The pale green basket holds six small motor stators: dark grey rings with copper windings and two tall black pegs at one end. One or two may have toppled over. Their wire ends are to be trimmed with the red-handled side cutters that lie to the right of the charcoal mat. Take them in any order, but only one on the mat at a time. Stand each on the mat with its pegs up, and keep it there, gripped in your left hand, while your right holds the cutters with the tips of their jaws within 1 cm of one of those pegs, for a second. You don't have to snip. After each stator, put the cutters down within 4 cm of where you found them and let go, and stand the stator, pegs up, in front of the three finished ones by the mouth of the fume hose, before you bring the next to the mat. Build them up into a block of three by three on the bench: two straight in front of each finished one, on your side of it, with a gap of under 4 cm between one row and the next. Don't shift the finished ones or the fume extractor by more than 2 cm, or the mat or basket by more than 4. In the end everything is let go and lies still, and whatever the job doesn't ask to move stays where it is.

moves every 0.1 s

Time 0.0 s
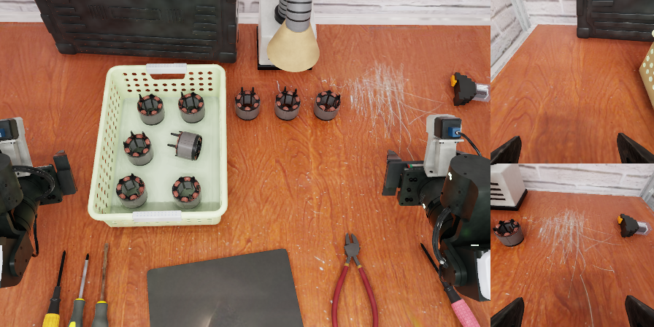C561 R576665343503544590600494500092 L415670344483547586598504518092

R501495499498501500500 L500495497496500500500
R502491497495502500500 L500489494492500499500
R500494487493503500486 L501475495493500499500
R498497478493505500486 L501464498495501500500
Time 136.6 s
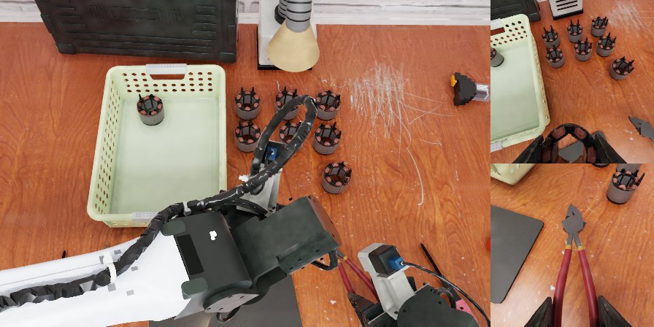C561 R546671289464568564588502547041 L507647314507570571598509481048

R512480513505537505500 L486503545504472512500
R511482512505537503500 L485501539504474511500
R511484510505537503500 L485500536504476512500
R511485510505536502500 L485501531504478512500
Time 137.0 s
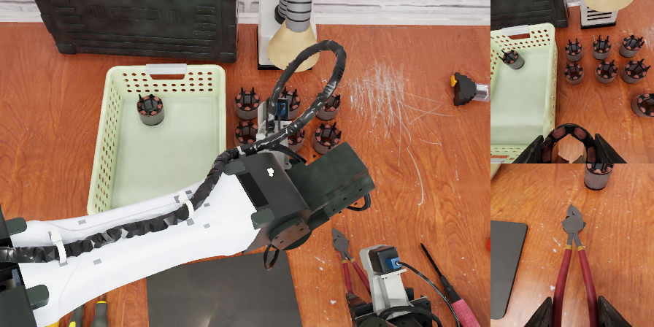C561 R547671287482572567597502523041 L508647328486569571599514505048

R510485509506536502500 L485502528503480513500
R504485509506534503500 L485503525503481512500
R499487509506533503500 L485503524503482512500
R504503508506524500500 L488512525504484510500
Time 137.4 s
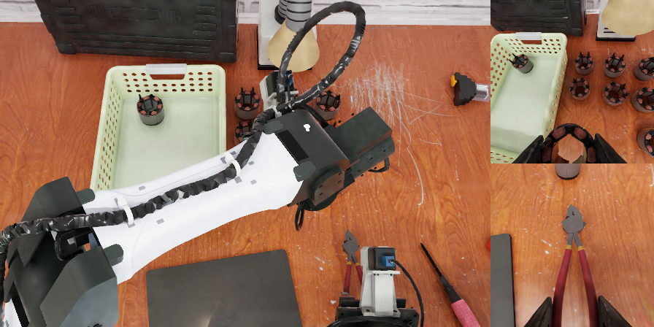C561 R545672286501576565600503494041 L509647338473567569596516523048

R511519506506515496500 L491521527505485508500
R513514507507508495500 L491540520504489507500
R509503508507504495500 L492555513503493506500
R504492510508502497500 L490557504501496507500
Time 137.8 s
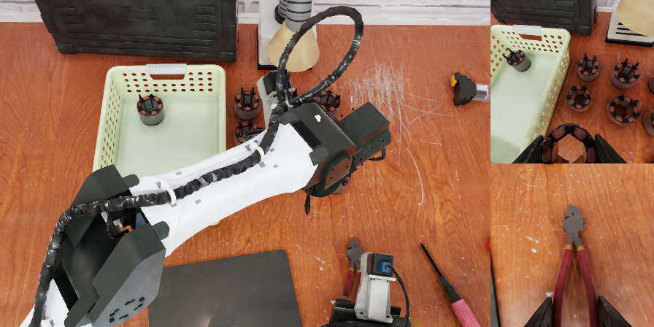C561 R546678286507577564599502486041 L509658344465566567593517532048

R504490510508501497500 L490555501501498507500
R506490509507501495500 L494545501501499505500
R507490509507501495500 L495537501501499503500
R508490509507501494500 L496525502501499503500
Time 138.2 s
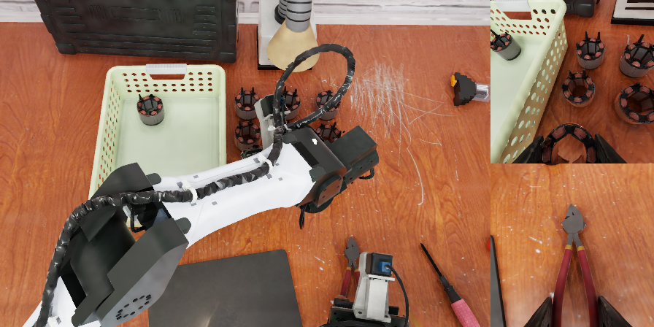C561 R545678286506577564599504486041 L509669344465566566593517533048

R508490509507501494500 L495518501501499504500
R507490509507501495500 L493515499500499505500
R506491508507501495500 L491515497499499506500
R504492507506501496500 L489515497499499507500
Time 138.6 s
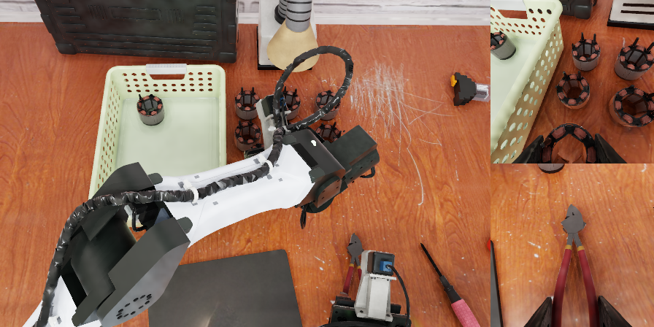C561 R546677287508574567599502486041 L510669345467566567593514533048

R503495505504501497500 L489515496498499507500
R502498503 L490513497499499507500
L492508498500499505500
L493501499501499504500
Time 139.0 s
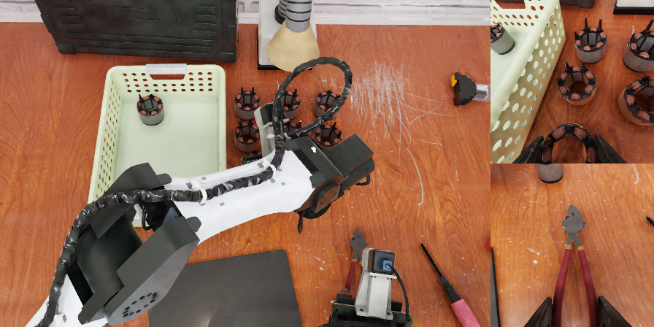C561 R547676288510572569599500485041 L508674344464566566593518533048

L496496500
L498495501
L499496501
L501497501
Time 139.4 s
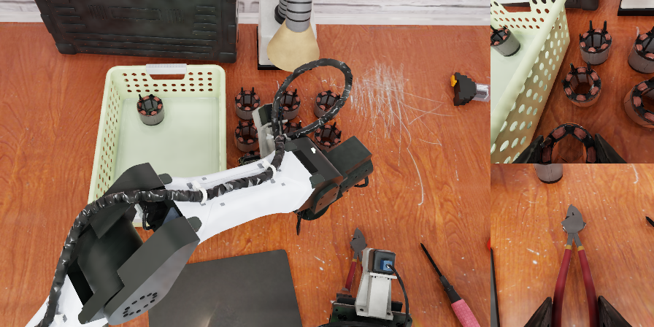C561 R547676288511572569599500485041 L507673344462564566592520534048

L501498501
L502498501
L502498501
L502498501
L502498501
L502498501
L502498500
L501499500
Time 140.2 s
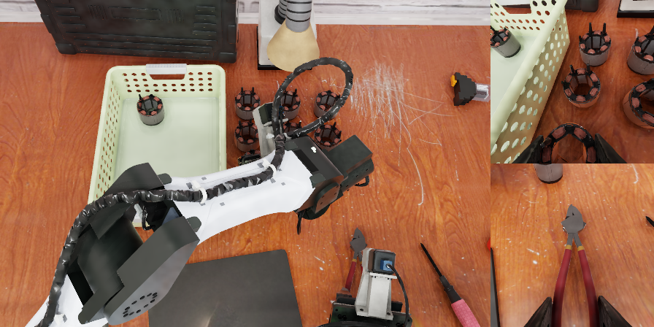C561 R547676288511572569599500485041 L507673344462564567592520534048

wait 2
R498509501502499502500 L499506500
R497517502503499503500 L498513500500500499500
R500520501503499502500 L497518499
R505519500501500500500 L495522498499500501500
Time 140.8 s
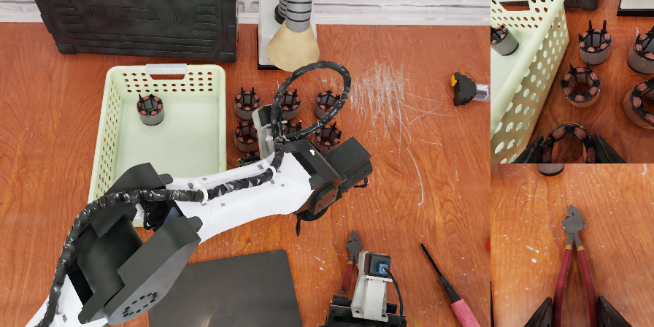C561 R546680288510572569599501485041 L507675344462564567592519534048

R505514500 L496521496497501501500
R505513500501500499500 L497520495495501501500
R506512497499499498500 L497518495495501502514
R507510495497499497500 L497516495495501501510
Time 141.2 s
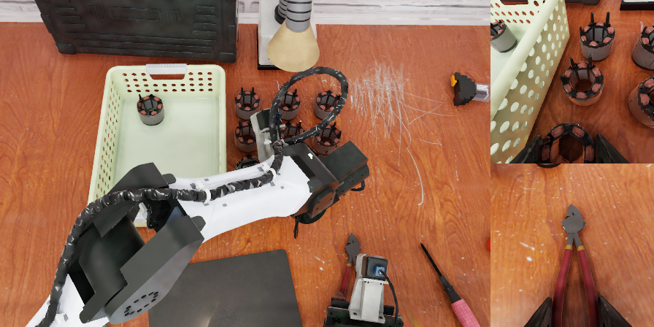C561 R546683288510572569599501485041 L506677344462564567592520534055

R507508495497499498521 L496515494495501502506
R507507495497499498521 L495515493494501503500
R510507495497500497514 L495499492494500504500
R513508494497500495500 L495482491494500505500
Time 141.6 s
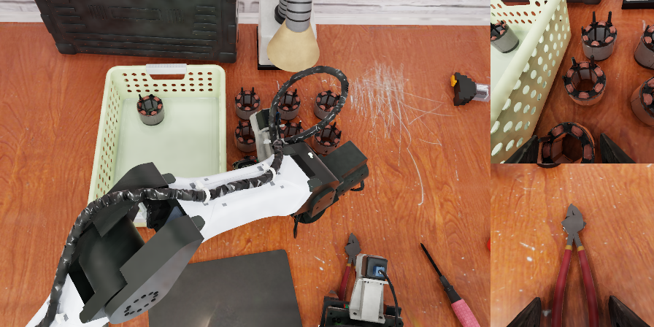C561 R546683288510572569599501485061 L506675344461564566592521534058

R512498495498500495500 L498463491494501504500
R511488495499501495500 L499452490494501504500
R509479496500501496500 L497445496493502499507
R505474497 L496439502492502493507
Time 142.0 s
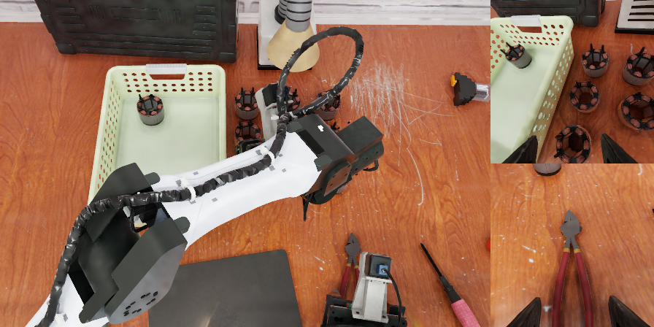C561 R546678288511571569599500484061 L507661345461564566592522534062

R503476498501501499500 L479458514487502487505
R501479499502500500500 L463477525483502483500
R504490498501500499500 L444496530479502483500
R508499497499500497500 L441507530478502482500
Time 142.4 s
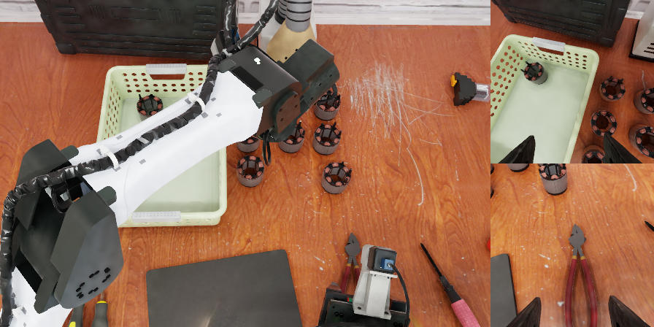C561 R544672289510570571598504483061 L491650355465575556592514537065

R510504496498500496500 L447508528478504481500
R509504496498499496500 L455503527479505480500
R507504496498499497500 L458502530484505479500
R507504497498499497500 L460501535488503479500
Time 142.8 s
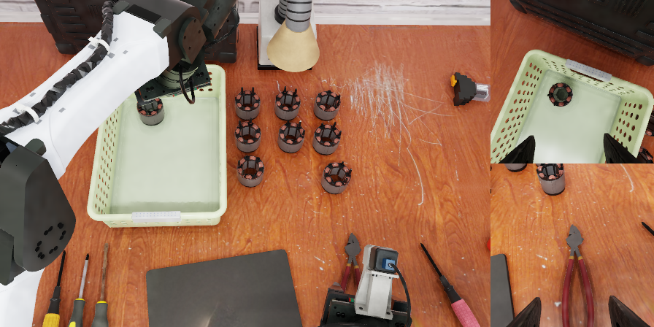C561 R545672289511570571598503483061 L468648368474587542591506542065

R507504497498499498500 L473520522490503486500
R506504497 L487538509491503493500
R506504497 L505541497492505496500
R506505497498500497500 L517534495493506495500
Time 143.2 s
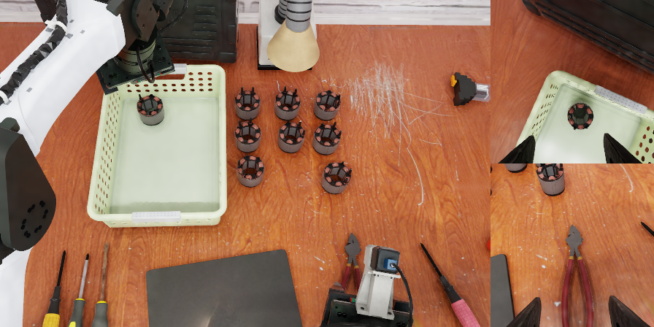C561 R546671289511570571598503483061 L456653372476590537589505545065

R506505497498500497500 L518521499496506494500
R503504497 L517515500498505494500
R502504498 L516515500498505494500
R500503498 L516515499497505494500
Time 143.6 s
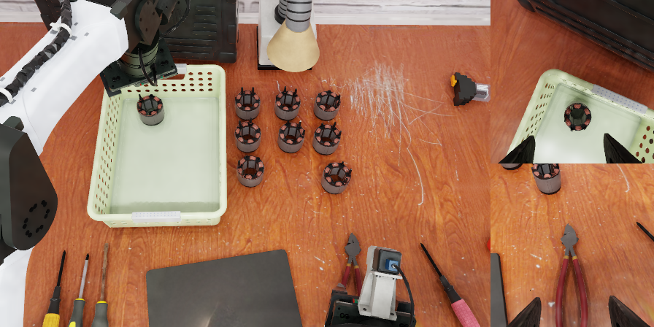C561 R547672288512570571598501483061 L458654373478590537590504544065

R499502498 L514513498497504495500
R499502499 L510509498498503496500
L506507498498501498500
L502505499
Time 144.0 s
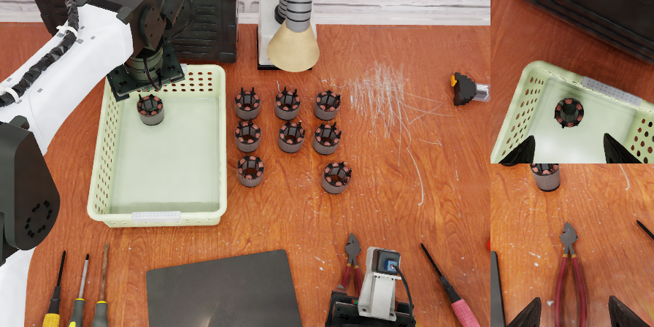C561 R547673288512570570598500483061 L461657372483592536591501541065

hold
L499498500
L499496500
L499495501
L499495501
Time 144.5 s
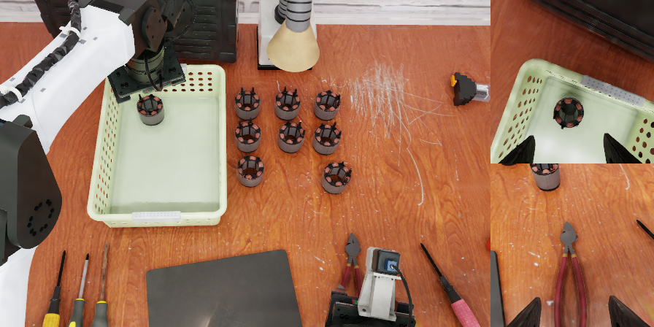C561 R547673288512571570598500483061 L461658372483592535591502541065

L499496500
L499498500
L498499499
hold
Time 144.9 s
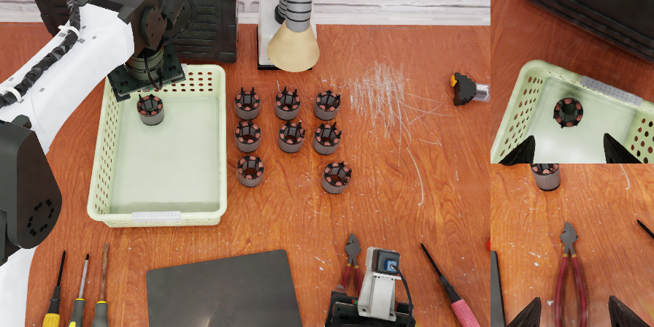C561 R547673288512571570599500483061 L461657372483592535591502541065

hold
hold
hold
R494513500501500503500 L499512509503500499500
R489526500501500506500 L499525517505501498500
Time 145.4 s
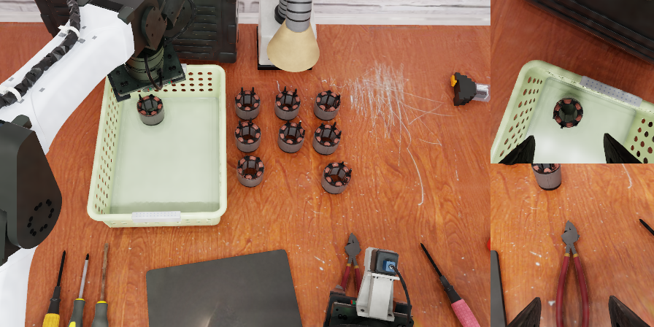C561 R546675288512571570599500483061 L461658373483592536591501541065

R493530500501500504500 L498540515504500499500
R496526501501500503500 L498550509
R497517501501500502500 L496548505501500500500
R501514500500500500500 L495542502500500501500
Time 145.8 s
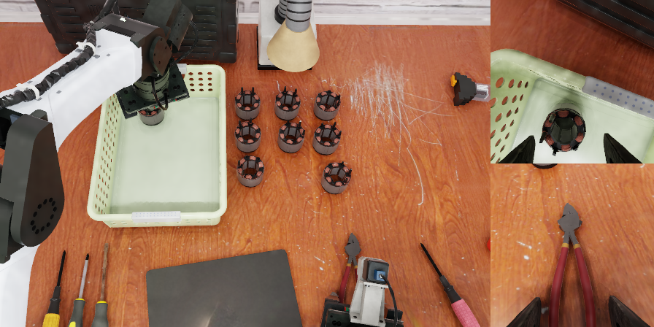C561 R546683288512570570599500483061 L461671373483592536591501540065

R499506500 L495532502500500501500
R498503500500500501500 L495525501499500501500
R499503499499500500494 L495515501500500501495
R499503498499500500494 L495508502500500500495
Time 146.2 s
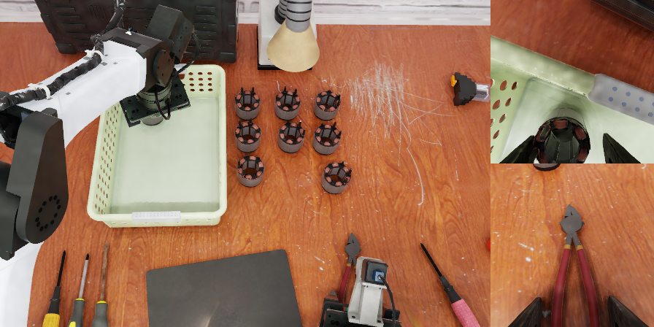C561 R546683288512569571599500483058 L461676373483592535591501540062

R500503498498500500489 L495506502500500500488
R500503498498500500492 L495505502500500501491
R500503498498500500495 L496505502500500500495
R500503498 L498505501
